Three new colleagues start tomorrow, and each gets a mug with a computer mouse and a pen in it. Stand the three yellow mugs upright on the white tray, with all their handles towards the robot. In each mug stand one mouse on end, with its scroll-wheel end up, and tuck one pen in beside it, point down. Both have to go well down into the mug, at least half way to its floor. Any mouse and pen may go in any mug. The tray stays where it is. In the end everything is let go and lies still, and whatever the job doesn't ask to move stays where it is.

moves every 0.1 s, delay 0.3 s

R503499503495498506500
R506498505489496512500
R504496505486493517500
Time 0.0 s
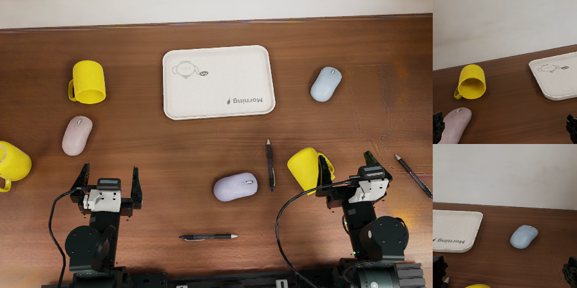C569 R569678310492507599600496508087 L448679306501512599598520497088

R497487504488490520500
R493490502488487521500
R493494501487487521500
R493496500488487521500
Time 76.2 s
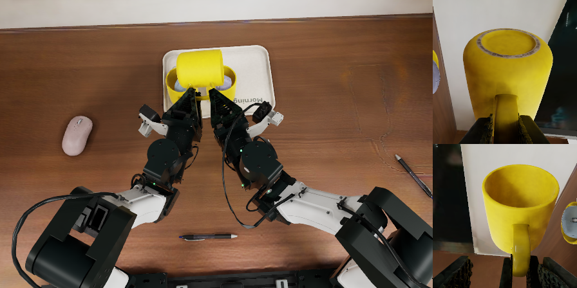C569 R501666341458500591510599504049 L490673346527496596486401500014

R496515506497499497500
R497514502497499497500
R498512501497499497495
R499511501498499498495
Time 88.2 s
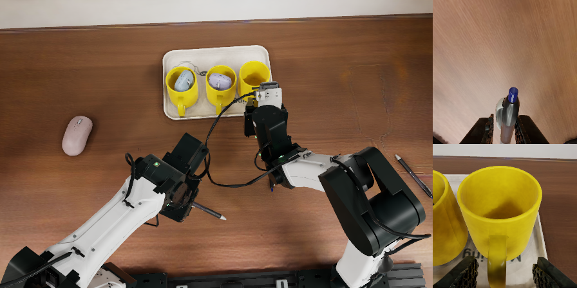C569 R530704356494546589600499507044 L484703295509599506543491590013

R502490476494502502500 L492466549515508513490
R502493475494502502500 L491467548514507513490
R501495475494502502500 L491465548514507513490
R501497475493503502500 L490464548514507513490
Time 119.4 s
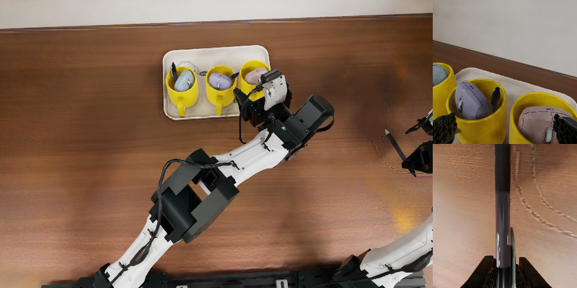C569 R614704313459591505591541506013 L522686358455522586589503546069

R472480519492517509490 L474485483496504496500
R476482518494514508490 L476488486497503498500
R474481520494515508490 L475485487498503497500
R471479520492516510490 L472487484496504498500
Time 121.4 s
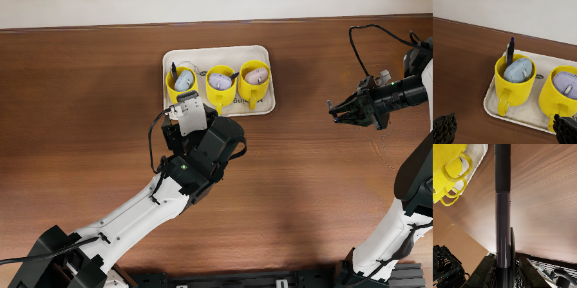C569 R566681337426567500548553430013 L484676336474544586596499529069

R465470524490514511490 L476502484494507502500
R465469525489514511490 L476504484494507502500
R465469525488513511490 L477505483494507502500
R465469525487513511490 L477505483494508502500
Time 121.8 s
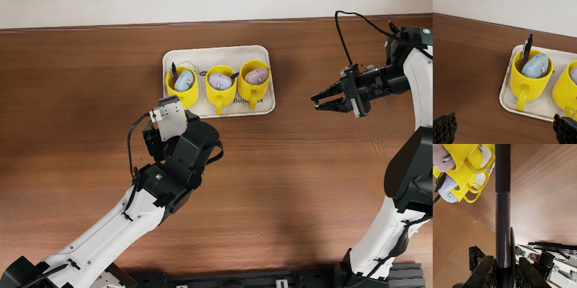C569 R555675343421561501535547419013 L476675332477549584597500526069

R465468526487512511490 L478505483494508502500
R465468526487512511490 L478505483494508502500
R476474518490509509490 L487506488495507502500
R476475517489509509490 L487507488495508502500
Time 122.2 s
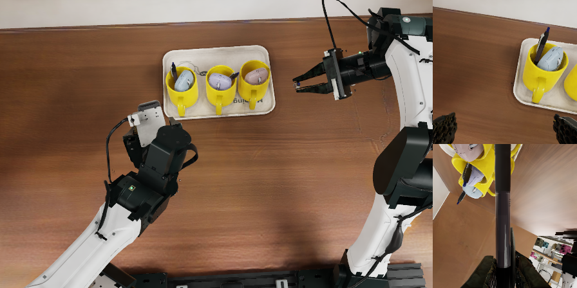C569 R544669351417555504522540411013 L467675328481552583598500522069

R475474522489509510490 L484508486494508502500
R468471526487509511490 L479507483494508501500
R468476525485508512490 L480504483495509500500
R472482524485508512490 L482505484495509501500
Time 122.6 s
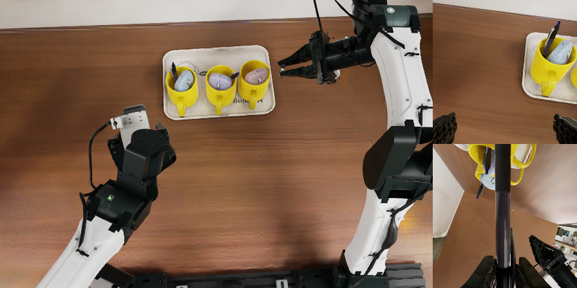C569 R536664359413550507511532406013 L461675325485556581598500518069

R478486521486508511490 L486507485495510501500
R483487515487506509490 L492507488495509501500
R489490508491504506490 L494507489495509501500
R494493505496502505490 L494506490496508501500
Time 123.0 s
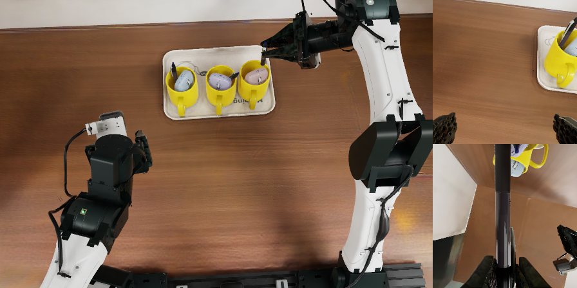C569 R527661368410542509500521402013 L452674321487559580599500516069

R497495503499500504490 L494504491497507500500
R498499501499500503490 L496502492498507500500
R498501501 L497502492498506501500
R498502501 L497501493499506501500
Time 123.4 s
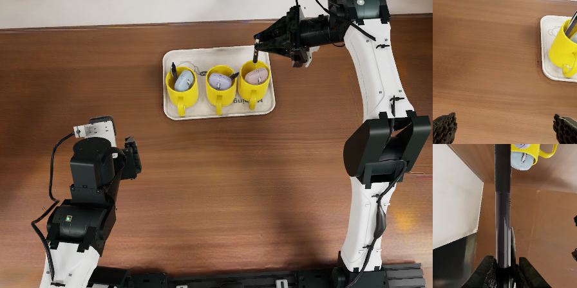C569 R525661371409540509496513401013 L448675318491562578599499512069

R498501500 L496499493500506501500
R498500500 L496500494499505501500
R498499499 L499500495499505501500
R498498499 L502500497500504501500
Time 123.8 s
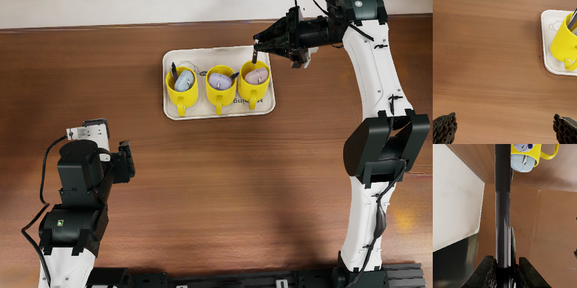C569 R525663372409539510495512401013 L446675317493564577600499510069

R498497499 L502498498501504501500
R498496499 L502498498501503501500
R498496499 L501498498
R498496499 L501498498
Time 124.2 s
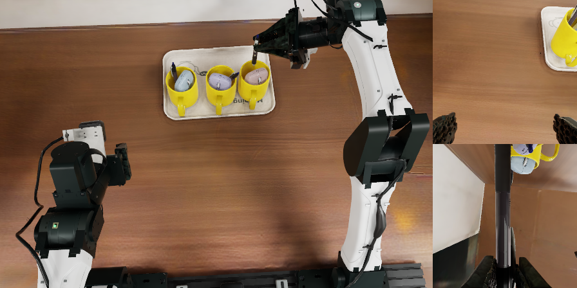C569 R525664372409539510495512401013 L445676316495565576600499507069

R499497499
R499498499
L500502499
L500503499
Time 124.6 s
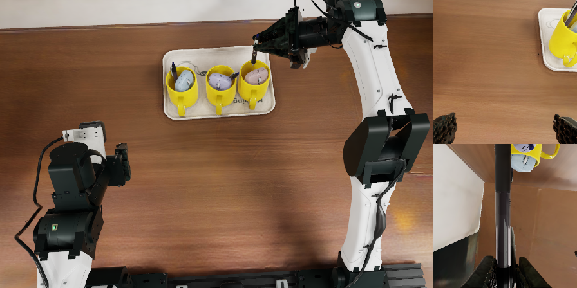C569 R525663372408538509495512401013 L445675316496564577600499506069

L500503499
L500503499
L500503499
R500503503 L500503499
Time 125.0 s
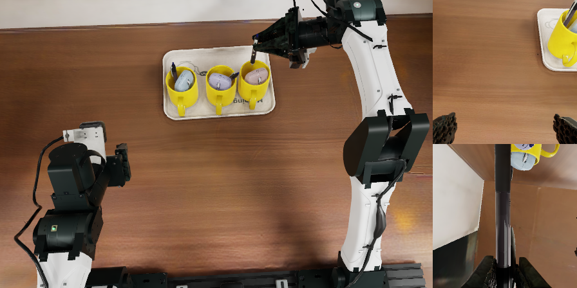C569 R524663371408538509496512401013 L445675316496564577600500505069

R501508507 L500502499
R501519511
R501529514
R501536511499500500490
R502541506497500499490
R502542504496500499490
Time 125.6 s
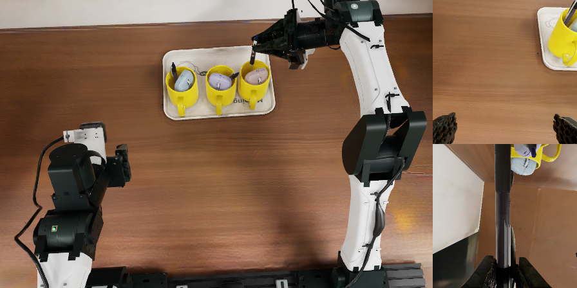C569 R524667374408537509496513401013 L445675315496564577600500505069

R502540505
R502535505
R501532505
R501524505501500500490
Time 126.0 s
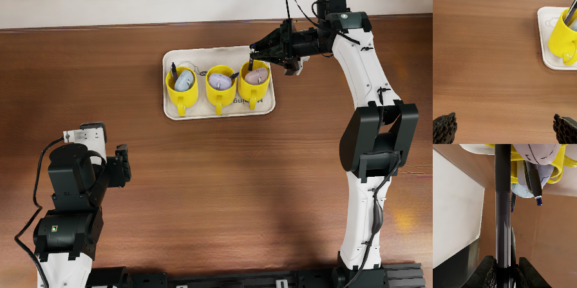C569 R524679376408538508496511401013 L446675315496564577600500505069

R502519505
R502512503
R502508502
R502505502
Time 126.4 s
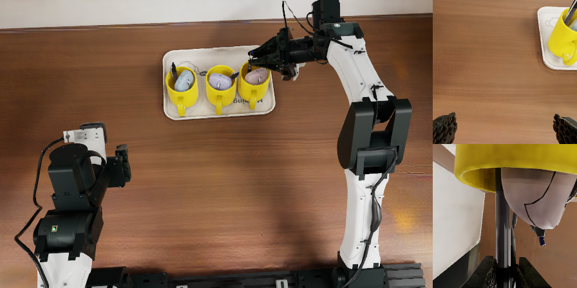C569 R524687377408538509496512401013 L446675315496564577600500505069

R502504502
R502504502
R502503502
R501501502501500500516
R501499502502500500516
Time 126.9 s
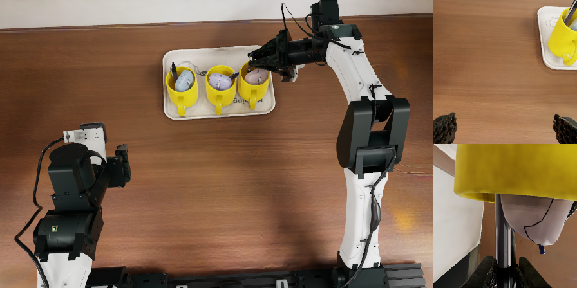C569 R524688377408538508496511401013 L446675315496564577600500505069

R501498502502500500513
R501498501
R501498501
R501498501
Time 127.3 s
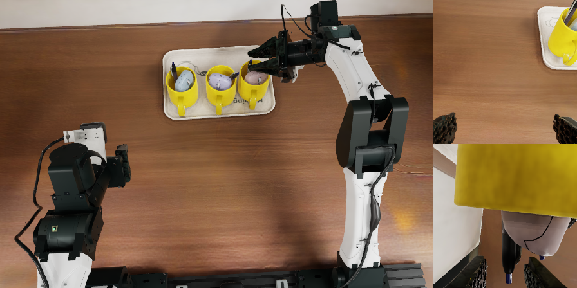C569 R524689378408538508496511401028 L446675315496564577600500505069

R505494501
R510490502502500500500
R518483500503500500500
R527479498503500500500
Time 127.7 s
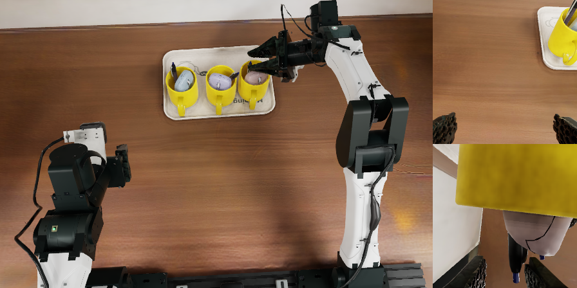C569 R524689378408538508496512401028 L446675315496564577600500505069

R527480496510499496500
R521481495518497492500
R513483490521495489500
R509480484522495487500
